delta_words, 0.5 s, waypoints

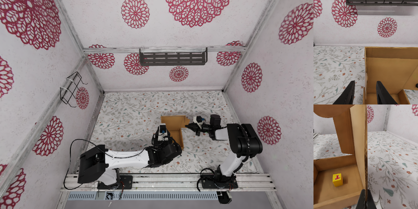R 191 789 449, -95 16 26, 26 -1 97, 2. L 15 672 365, -4 15 99, 100 1 3, 35. Camera 891, -2 78 63, 100 2 0

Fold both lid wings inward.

R right 0 tipaway 0 close 2 L left 4 away 2 tipnear 2 cw 1 tipleft 1 open 1
